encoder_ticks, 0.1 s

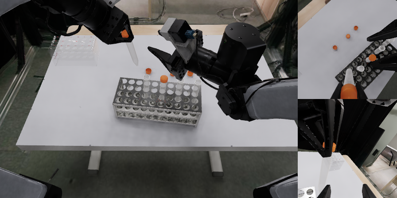R joints 20 82 29 52 -34 -27, 341 -7 230, 59 81 -1, 73 -53 44, 44. L joints -16 85 83 -55 21 26, 340 67 250, 39 -48 -79, -76 -65 2, 20. Camera -56 14 549, 59 0 -81, 0 -100 0
2274,2986,2383,2638,1662,1740,44,1862,3016,2992,1422,2286,2349,20

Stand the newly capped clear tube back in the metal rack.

2258,2969,2371,2635,1638,1739,45,1828,3008,2953,1428,2153,2185,8
